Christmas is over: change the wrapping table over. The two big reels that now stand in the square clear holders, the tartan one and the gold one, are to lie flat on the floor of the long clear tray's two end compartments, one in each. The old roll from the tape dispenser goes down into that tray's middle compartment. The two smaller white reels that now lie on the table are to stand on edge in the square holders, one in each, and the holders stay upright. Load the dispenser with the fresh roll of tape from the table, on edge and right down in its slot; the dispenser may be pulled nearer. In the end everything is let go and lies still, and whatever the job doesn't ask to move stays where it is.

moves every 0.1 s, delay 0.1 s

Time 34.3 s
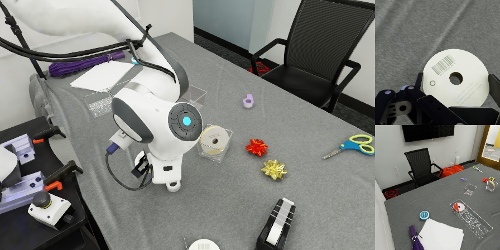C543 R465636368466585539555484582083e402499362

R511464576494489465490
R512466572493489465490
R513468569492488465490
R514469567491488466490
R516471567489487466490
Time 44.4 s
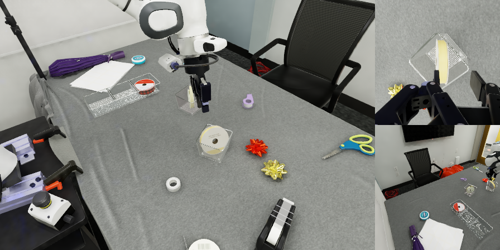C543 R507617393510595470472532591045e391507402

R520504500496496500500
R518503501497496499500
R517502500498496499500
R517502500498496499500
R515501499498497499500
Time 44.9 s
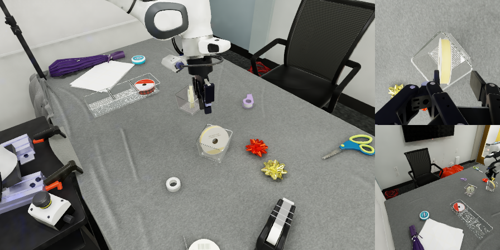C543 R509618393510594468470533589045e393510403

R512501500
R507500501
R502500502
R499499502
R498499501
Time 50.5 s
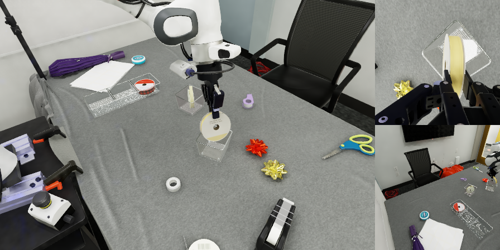C543 R515614389509595471471531591020e396509397

R424471532516494511490
R409486537520494513490
R401496541523494514490
R399499542525494514490
R399500541526494513490
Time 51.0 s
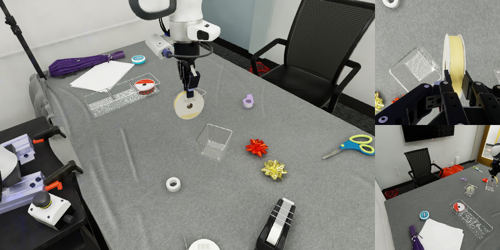C543 R489607403495600493463505593020e384493389

R400499540526494513490
R401500539526494512490
R402500538526495511490
R404502537526496511490
R406503535525496510490
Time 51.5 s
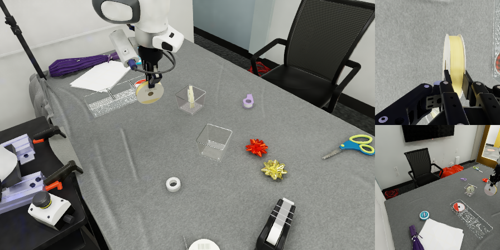C543 R456607421477594524458468585020e373482378

R408504534525497510490
R409506533525497509490
R410508532525498509490
R411509531525498509490
R417512528523499508490
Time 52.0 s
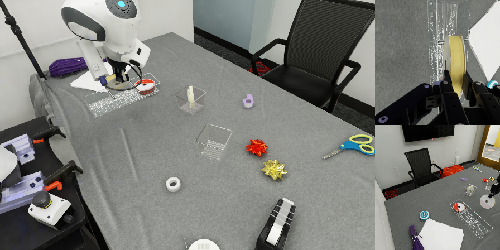C543 R423609438462577551460437566020e366478372

R423516526521499508490
R442525517515500505490
R459534510510500504490
R478538502504501502490
R489540498
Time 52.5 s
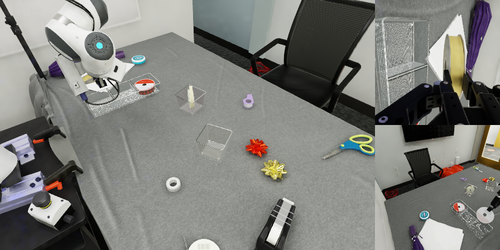C543 R401614447456561566465420549020e366478374

R496532495
R499523495
R502515496
R503511496
R502509496
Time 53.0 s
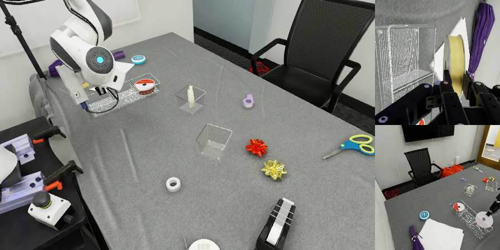C543 R400619447455560566465420549020e369481379

R502509496
R502508496
R502506497
R502504498
R501502499
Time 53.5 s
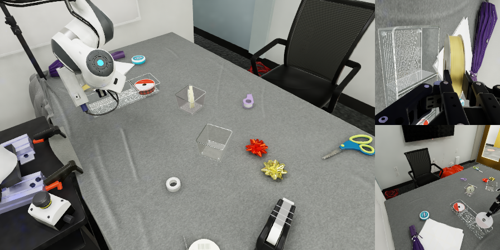C543 R400622446455561566466421550020e370481380

hold
hold
hold
hold
hold
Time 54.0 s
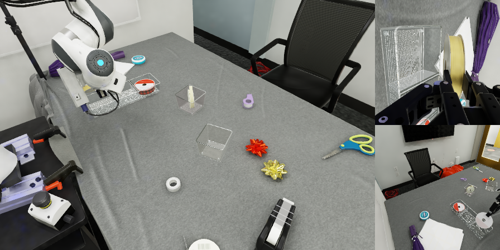C543 R400622446456561565466421551020e370482381

hold
R501508503502499499490
R501517507504499498490
R500528507503499499490
R498536507
R496536507
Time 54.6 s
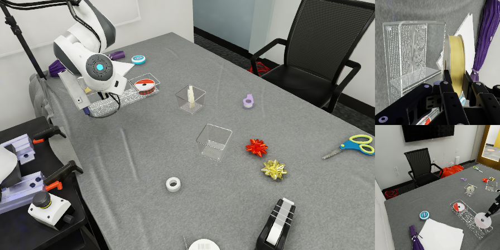C543 R401627447458561567464421549020e373484384

R496532507
R496527507
R497523507
R496518505500500503490
R495515503498500503490
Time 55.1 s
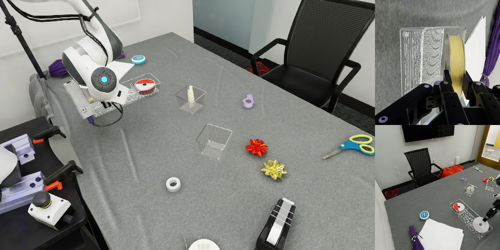C543 R400637448457562566463422550020e377489391

R496509503499500503490
R497505503
R498502503
R498501503
R498501503
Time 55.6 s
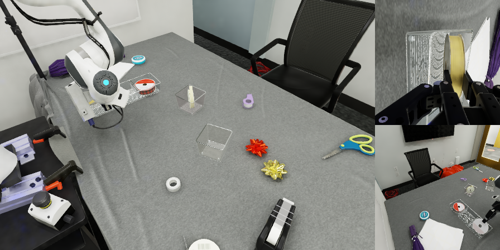C543 R400639448457562565464422551020e379491393

R498501503
R499501502
hold
hold
hold
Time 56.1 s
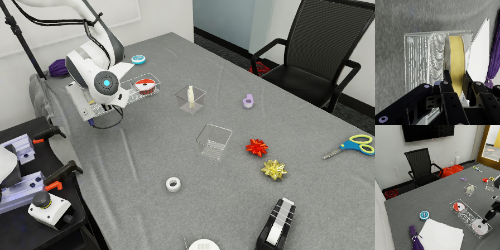C543 R399640448456562565465422551020e379492394

R500498500
R499498500
R498498501
R498498500
hold
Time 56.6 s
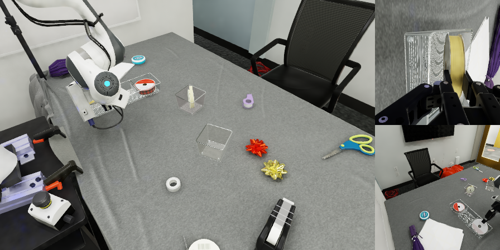C543 R399640448456562565466421551020e380492393

hold
hold
R500499499500500500514
R500499499500500500510
R500499499500500500510
hold
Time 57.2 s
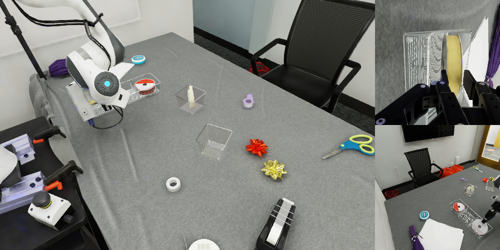C543 R399640449456561566466421551031e380492393

R503493494
R507486488
R508479486497500498500
R508474485495500497500
R500476494490500493500
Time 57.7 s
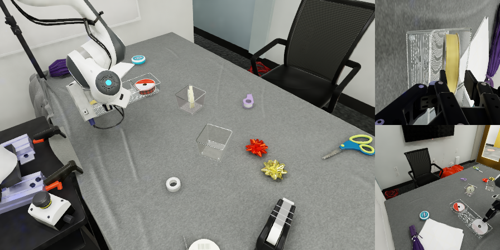C543 R402637447456562565466422552030e378490391

R492480501486500490500
R483490510484499489500
R477498516484499489500
R480509511488499491500
R486518504492499494500
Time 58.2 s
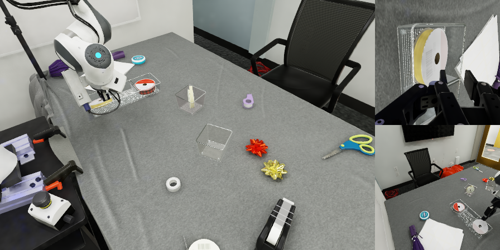C543 R399633451463575554458434563030e370485388

R494524497495501496500
R500529493497501497500
R502532493497500497500
R503533495498499497500
R505526498499499496500
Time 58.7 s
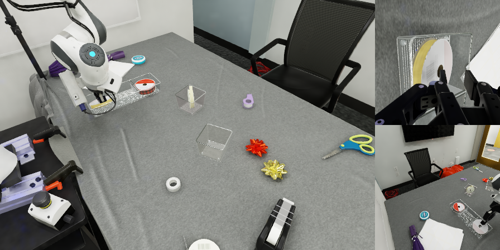C543 R396640451463577552459437565030e370486392

R506519500499499496500
R505513500499499496500
R505509500500499496500
R505508500500499496500
R505507500500499496500
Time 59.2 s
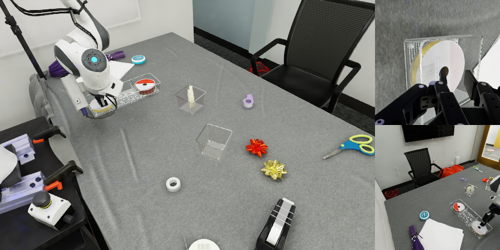C543 R396643451464578552458437565030e371488395

R504507499499499497500
R503506499
R502504500
R501501500
hold
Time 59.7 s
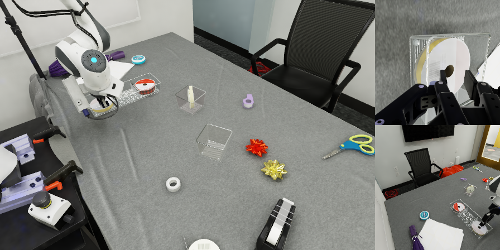C543 R397645451466579551456439566030e372489396

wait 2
R500490499
R500481499
R501464497
R501448494
R506435482499499499540
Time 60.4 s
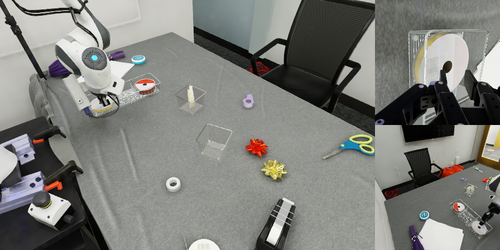C543 R399641452466579550454439565030e370487392

R510428469497498498540
R521443447494494493540
R530460431491490489540
R536479419488486487535
R538493416486484487526
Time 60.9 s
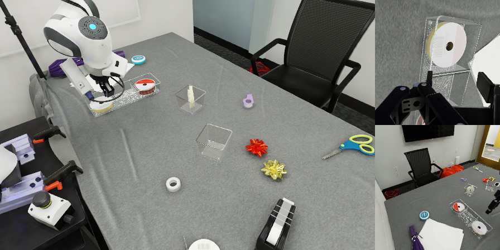C543 R413624435472587540440451563071e365478376

R539501417484483487517
R540504419483482488507
R541506420483481488500
R544506421483481489500
R548508421482480490500
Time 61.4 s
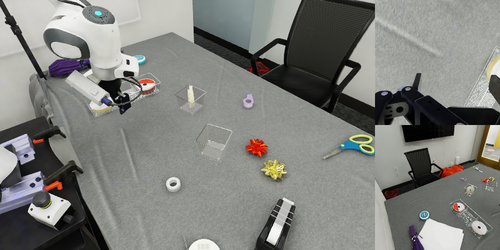C543 R431625405483597516419477553087e366477370

R550510420481479491500
R552513419480478492500
R553515419479478493500
R553516418479478495500
R554517417478478496500
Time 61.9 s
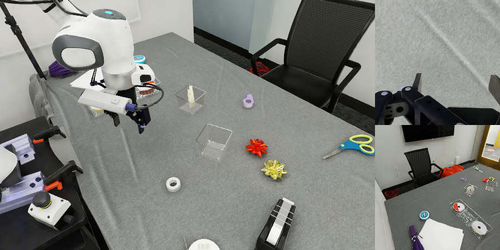C543 R451628377495599490405499532087e374481371

R555517416477478497500
R556517416476479498500
R557517416475479499500
R558517416474479499500
R559517415474479500500
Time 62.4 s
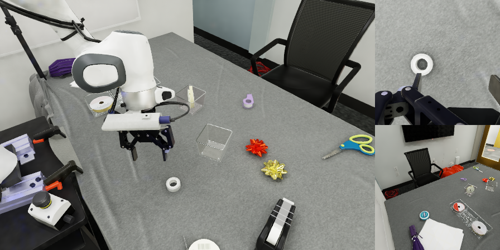C543 R471633348506594465401509505087e387490378

R559518414473480501500
R557517417474481502500
R556517420474482503500
R551514431477485503500
R546511439479487502500
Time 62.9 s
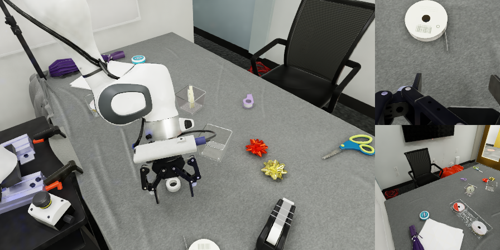C543 R490640321515581443402505481087e402507384

R538507452483489502500
R531503461485491501500
R522498474490494501500
R515494483493496500500
R511491489495498500500
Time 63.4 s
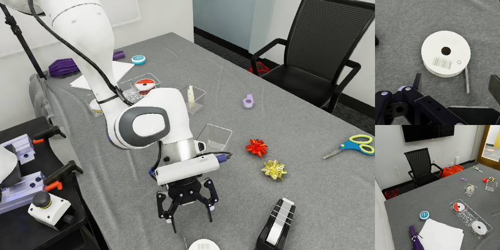C543 R498645310519573435404500472087e410520386

R507489491496498499500
R505489491496499499500
R504489491497499500500
R503491493
R502494497
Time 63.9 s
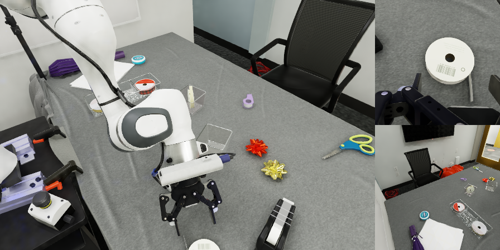C543 R500643308521571433405500470087e411521386

R500497499
hold
R498499501
R498499501
R498499501
R498499501
R498499501
R498499501
R498499501
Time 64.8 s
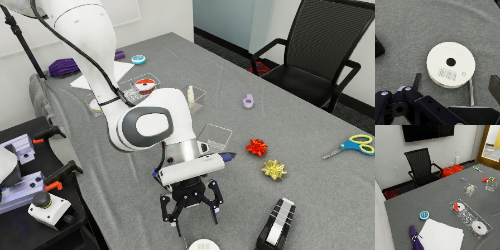C543 R501643307521571433405500470087e411521386

hold
hold
hold
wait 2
R504511498501501497500
R508523495502502495500
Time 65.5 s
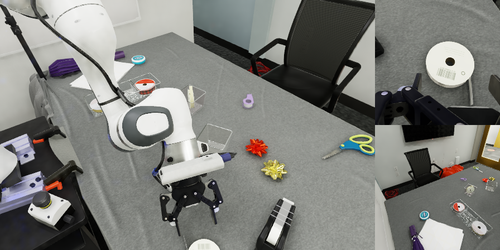C543 R500643308521571433404500471087e411522386

R508532491502501496500
R509539487501499498500
R510538484501496501500
R511533483501495503500
R513526482501495502500
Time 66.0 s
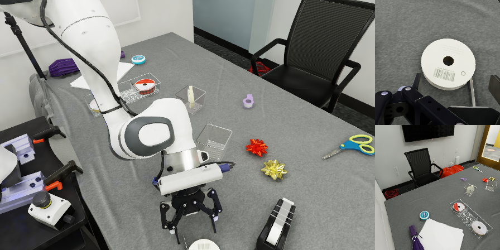C543 R500650304520570432404500473087e413526385

R514521482501495501500
R513516482501496500500
R511515483501498500500
R509513488
R509513494502497501500
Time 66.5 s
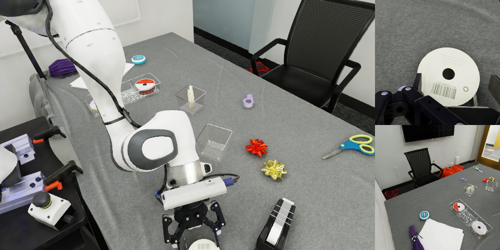C543 R501652297519569431404500473087e416530382

R508513498502497501500
R507513500502496501500
R506513500502496501500
R505513499502497501500
R505511499502497501500
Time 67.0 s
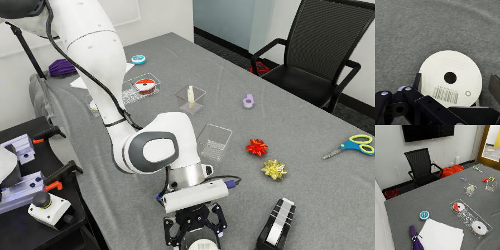C543 R502653297520570431404500472088e417531381

R504509499
R502509499
R501505499
hold
R501496502
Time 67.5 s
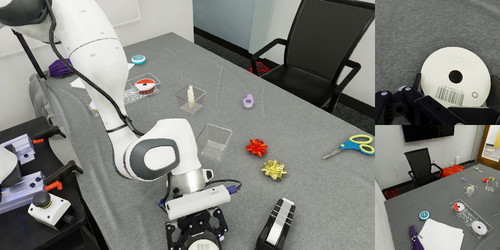C543 R503656296521571433405499470088e418533379

R500495502
R499495502
R498496501
R498496501
R498496501
R497496501
R497496501
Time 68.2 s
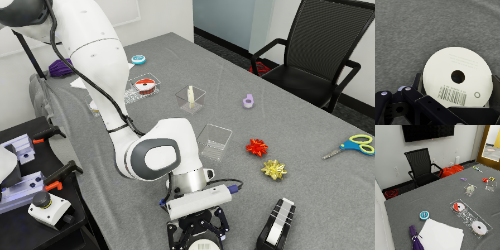C543 R504656297521571433405500470088e418533379

R497496500
R496497499
R495498499
R495499499
R496500500
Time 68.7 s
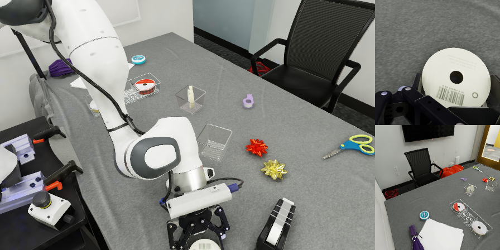C543 R504655297521571433405500470088e418533379

hold
hold
hold
hold
hold
R501500499499500500460
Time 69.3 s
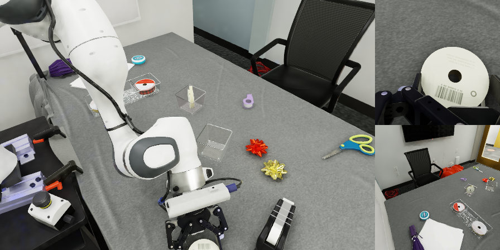C543 R503655297521571433405500470088e418533380

R501500499499500500460
R501500500500500500460
R501500500500500499460
R501501500500500499460
hold
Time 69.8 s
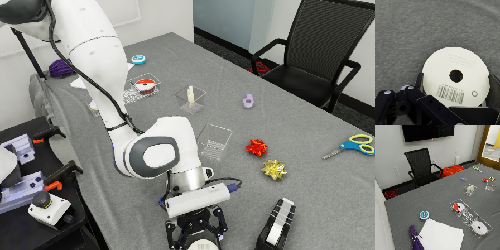C543 R503655297521571432404499470083e417531380

R501491500
R501482500
R501467502501500500490
R499454505
R500450521510500504490
R500450536517500506490
R501456556527499509490
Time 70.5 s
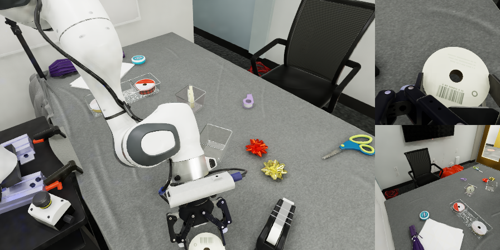C543 R505642299519573435404499471083e413521376

R504460568535499510490
R506461575539499511490
R509462576540498510490
R512465575539498510490
R514472574538498510490
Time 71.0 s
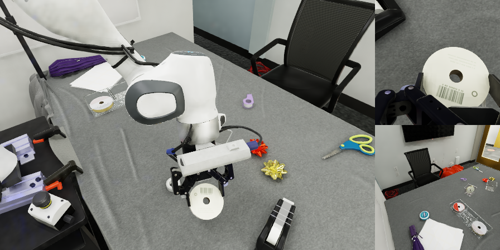C543 R506628328506596474404498471083e406503360

R516478573538499510490
R518482572538499510490
R520484571538499510490
R523487570538500510490
R526491568538500510490
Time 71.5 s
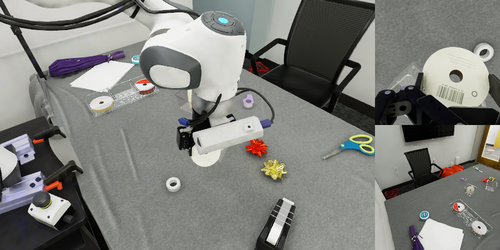C543 R506617358491597521405498469083e405503351

R528495566538500510490
R528500559535501509490
R528503552532501507490
R526514539526502505490
R523523529521502504490
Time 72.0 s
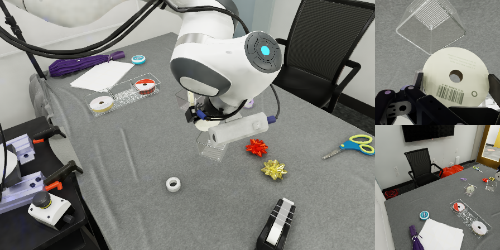C543 R510613383478579557406498467083e413515346

R520530514514502502490
R517532504509502501490
R515523497506502500490
R513513495505502499490
R512505494504502499490
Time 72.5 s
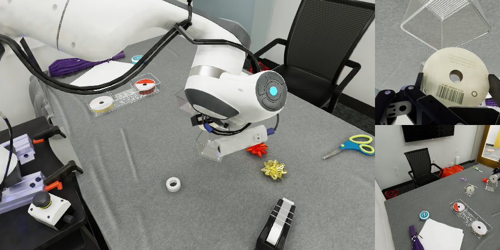C543 R512622388476572565406498467083e418526345

R511502494503502499490
R510502494503502499490
R509504494503502500490
R507505495503502500490
R505505496
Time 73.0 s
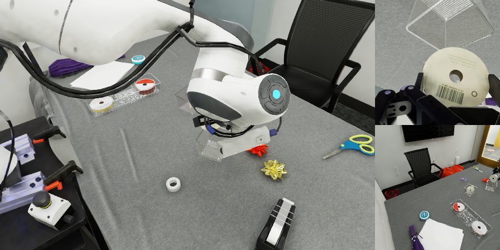C543 R514622387477571566405499468083e419528344

R504504499
R502501501
R501499502
R499498502
R499498501
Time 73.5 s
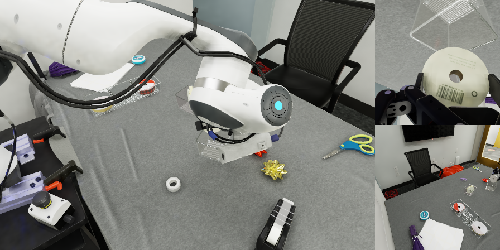C543 R515623387478570568405500469083e420531343

R498499500
R498500499
R498500499
R498500499
R498500499
R498500499
R502513498498498498490
R505525496497497495490
R505535496497497496490
R505542496498499498490
R505541497
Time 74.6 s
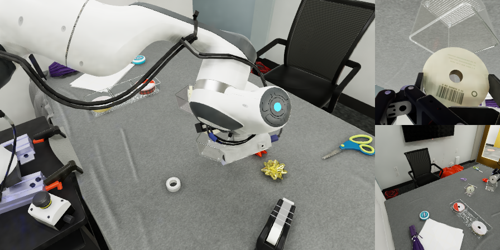C543 R514628387477571567406501466083e420533343

R507536497
R506530497499502499490
R505524498499502500490
R506517498
R508512498
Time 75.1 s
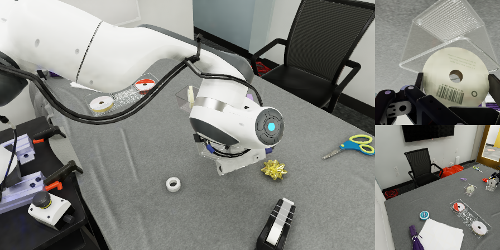C543 R512636387476570568406499467083e421538343

R508509498
R508508498
R508508498
R508508498
R507508498
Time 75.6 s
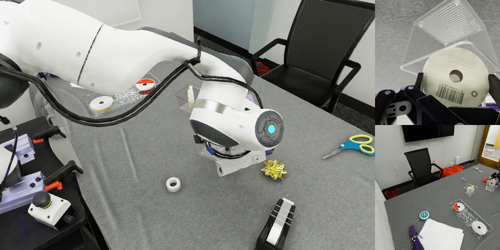C543 R513637387476570568406500467083e422539343

R505507499
R503505499
R501502499
hold
hold
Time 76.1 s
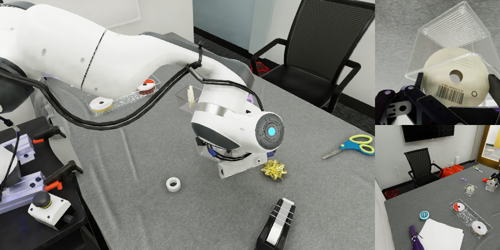C543 R515639386478570567405501468083e422541343

R499498499
hold
hold
hold
hold
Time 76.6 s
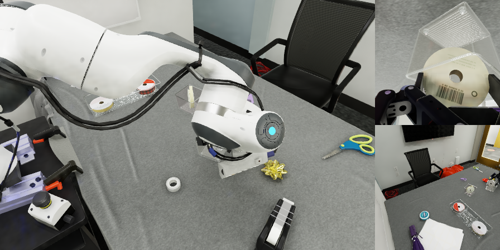C543 R515639386478571567405500468083e422541343

hold
hold
R499499500500500501514
hold
hold
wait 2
